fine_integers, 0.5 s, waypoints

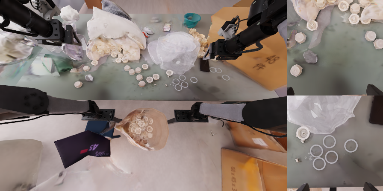R 261 -347 257, 40 1 -92, -3 -100 -2, 69. L 276 356 320, 49 0 -87, 0 -100 0, 92. Camera -90 0 565, 39 1 -92, 2 -100 -1
26112,-34687,25707,-30620,503,-6324,6916,27617,35608,32043,-30401,-25,-7891,9200

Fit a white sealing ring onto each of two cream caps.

25059,-32764,12516,-30021,8744,-2761,6804,27617,35608,32043,-30401,-25,-7891,9200
